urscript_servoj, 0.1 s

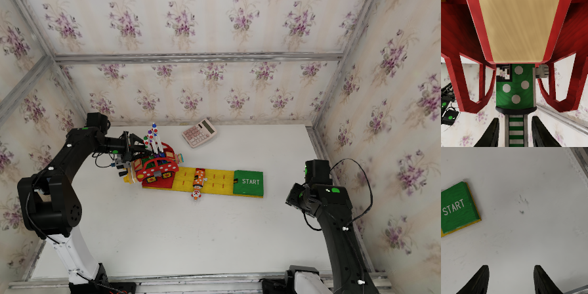R joints -7 61 55 -60 1 23, 237 -332 162, 42 -5 -91, -47 -87 -16, 50. L joints 5 111 94 -50 57 -116, 436 197 201, 28 -82 -50, 95 31 3, 35. Camera -126 -59 878, 65 -2 -76, -2 -100 1
servoj([-0.1147, 1.0615, 0.9558, -1.0493, 0.0108, 0.4080]) # right
rq_move(120) # right
servoj([0.0811, 1.9354, 1.6470, -0.8812, 0.9867, -2.0288]) # left
rq_move(159) # left

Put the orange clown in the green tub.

servoj([0.1472, 1.9412, 1.7114, -1.0400, 1.0065, -1.9327]) # left
rq_move(157) # left
